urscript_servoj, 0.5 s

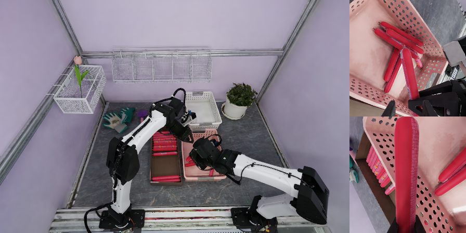R joints 53 80 54 -25 10 94, 249 -24 129, 52 40 -76, -52 -56 -65, 16. L joints -33 114 107 -69 37 7, 305 -15 180, -16 -62 -77, -65 -52 55, 32. Camera -113 67 870, 64 -1 -77, -2 -100 0
servoj([0.9291, 1.3990, 0.9438, -0.4295, 0.1711, 1.6351]) # right
rq_move(211) # right
servoj([-0.5764, 1.9838, 1.8695, -1.1996, 0.6493, 0.1294]) # left
rq_move(169) # left

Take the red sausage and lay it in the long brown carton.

servoj([1.0278, 1.3265, 0.8171, -0.1803, 0.3576, 1.7392]) # right
rq_move(227) # right
servoj([-0.5838, 1.9402, 1.7231, -1.0443, 0.7377, -0.0282]) # left
